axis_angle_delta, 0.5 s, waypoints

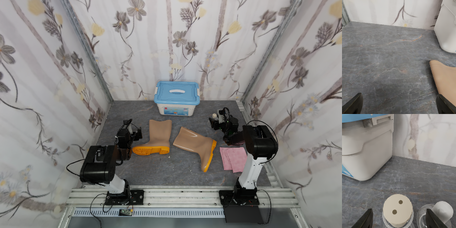R 488 -257 90, 91 32 -28, 33 -94 -1, 66. L 391 313 92, 92 0 -39, 4 -100 9, 93. Camera -134 51 882, 64 1 -77, 0 -100 -1

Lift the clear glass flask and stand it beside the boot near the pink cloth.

right position: -0.1 0.0 0.0; rotation: 0.07 0.96 0.27 0.3; gripper: 4.0
left gripper: 6.7
